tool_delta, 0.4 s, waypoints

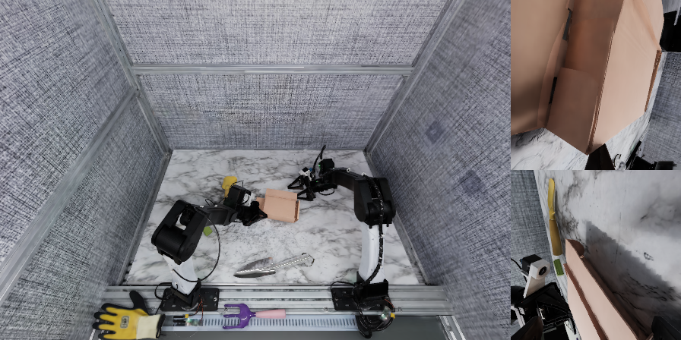R 178 831 551, -88 47 1, 47 88 -3, 84. L 40 838 431, 80 58 17, 57 -81 13, 0. Camera 881, 0 77 64, 100 0 0

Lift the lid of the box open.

R493496500500500500501 L499494501501499499500
